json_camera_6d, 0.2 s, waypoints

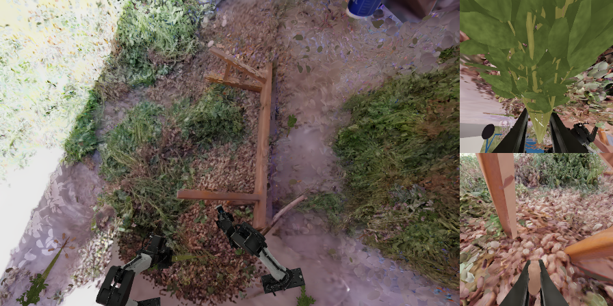R -59 347 1452, -38 -52 77, 90 -41 17, 12. L -307 578 1323, 42 41 81, -3 -88 47, 31. Camera 1520, 0 -45 -89
{"right": {"position": [-0.059, 0.347, 1.452], "rotation": [-0.225, -0.750, -0.622, 0.898, -0.408, 0.167], "gripper": 0.012}, "left": {"position": [-0.307, 0.578, 1.323], "rotation": [-0.906, 0.222, 0.360, -0.032, -0.884, 0.465], "gripper": 0.031}}

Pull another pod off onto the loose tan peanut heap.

{"right": {"position": [-0.067, 0.350, 1.451], "rotation": [-0.204, -0.738, -0.643, 0.878, -0.429, 0.214], "gripper": 0.010}, "left": {"position": [-0.306, 0.578, 1.323], "rotation": [-0.906, 0.222, 0.360, -0.032, -0.885, 0.464], "gripper": 0.000}}
